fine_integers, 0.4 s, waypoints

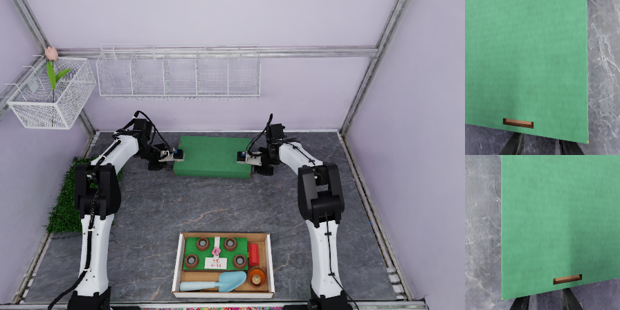R 516 -149 31, 31 43 -84, 95 -7 31, 29. L 538 182 27, 23 -48 -84, -95 7 -30, 32. Camera -128 -54 864, 65 -1 -76, -1 -100 0
51581,-14942,3066,-20761,-20742,-8423,2929,53784,18225,2707,18843,-21825,8110,3161

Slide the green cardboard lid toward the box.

51406,-14387,3372,-20742,-20778,-8509,2882,53569,17334,3708,18789,-21853,8349,3166
